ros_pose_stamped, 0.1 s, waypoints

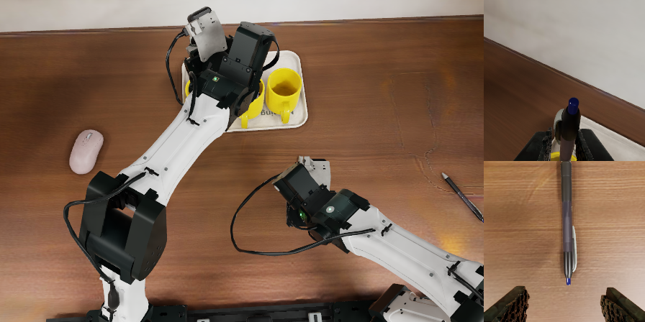R 233 -110 76, 38 -2 -93, -3 -100 1, 48. L 509 107 255, 79 47 -41, 51 -86 -1, 13. Camera 24 31 907, 35 -1 -94, -3 -100 -1
right_pose: {position: {x: 0.2329, y: -0.1098, z: 0.0758}, orientation: {x: 0.981, y: -0.013, z: 0.193, w: 0.006}}
right_gripper: {position: 0.0480}
left_pose: {position: {x: 0.5091, y: 0.1075, z: 0.2548}, orientation: {x: -0.810, y: -0.217, z: -0.525, w: 0.146}}
left_gripper: {position: 0.0130}

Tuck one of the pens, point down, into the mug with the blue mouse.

right_pose: {position: {x: 0.2345, y: -0.1096, z: 0.0638}, orientation: {x: 0.982, y: -0.016, z: 0.186, w: 0.010}}
left_pose: {position: {x: 0.5124, y: 0.1152, z: 0.2570}, orientation: {x: -0.804, y: -0.220, z: -0.530, w: 0.154}}
left_gripper: {position: 0.0000}
